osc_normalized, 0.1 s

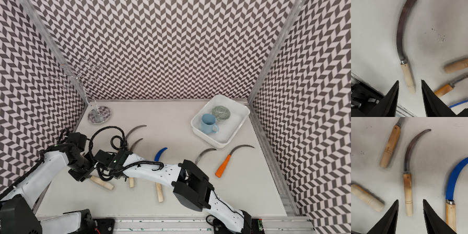R 234 167 85, 40 13 -91, 23 -97 -4, 45. L 211 345 75, 6 6 -100, 82 -58 1, 45. Camera -42 -57 798, 63 1 -78, 0 -100 -1

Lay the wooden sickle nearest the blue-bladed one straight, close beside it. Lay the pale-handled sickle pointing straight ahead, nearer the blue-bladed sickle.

[0.002, 0.009, -0.004, 0.000, 0.000, 0.000, 0.04, -0.007, 0.000, -0.012, -0.009, 0.001, 0.042, 0.04]
